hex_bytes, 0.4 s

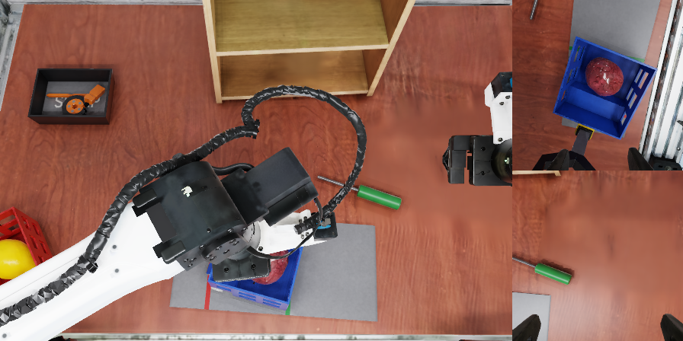R 333 644 279, 0 91 42, 100 0 1, 93. L -6 629 149, 16 98 13, 10 11 -99, 45. Camera 855, 0 93 37, 100 0 0

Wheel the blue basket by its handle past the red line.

80080080080080080000077F7C06DC9269444FB87E
